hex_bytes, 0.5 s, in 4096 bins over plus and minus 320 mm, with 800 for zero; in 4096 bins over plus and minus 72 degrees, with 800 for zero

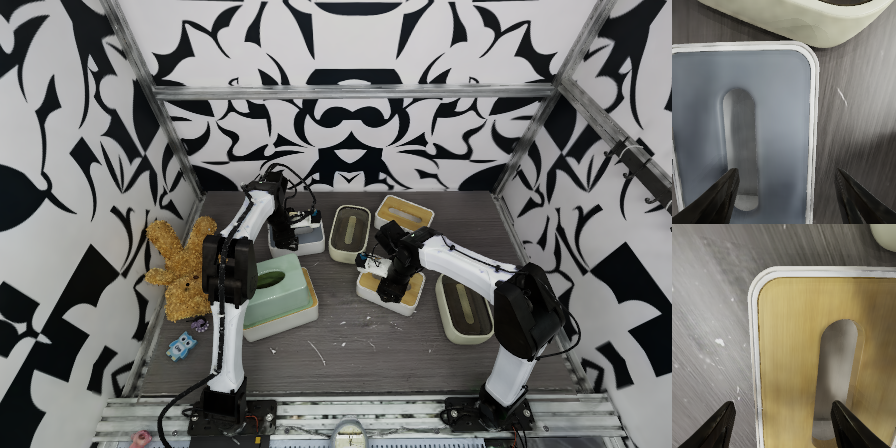R 155 806 422, -13 99 7, 41 -1 91, 72. L -130 808 598, 25 96 12, 17 8 -98, 77. Camera 886, 1 78 63, 100 -1 0

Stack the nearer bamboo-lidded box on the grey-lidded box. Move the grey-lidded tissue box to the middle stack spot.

7EC7FD8958047FD8013AA7EB81489F8007FA80730A
